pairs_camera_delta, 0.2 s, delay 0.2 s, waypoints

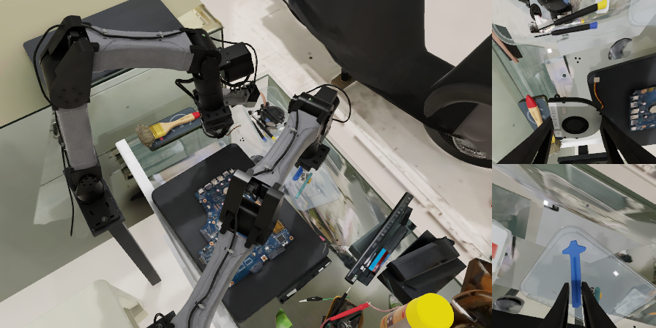R 146 4 997, 6 45 89, 83 47 -29, 19. L -75 -99 967, 5 50 87, 35 80 -48, 63. Camera 872, 0 -52 -85

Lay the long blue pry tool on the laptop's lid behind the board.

R: position x=-5 y=-17 z=-48 rotation rx=-0.2 ry=-0.7 rz=+0.3 grip=-14 | L: position x=+0 y=+0 z=+0 rotation rx=+0.1 ry=+0.3 rz=+0.0 grip=-10
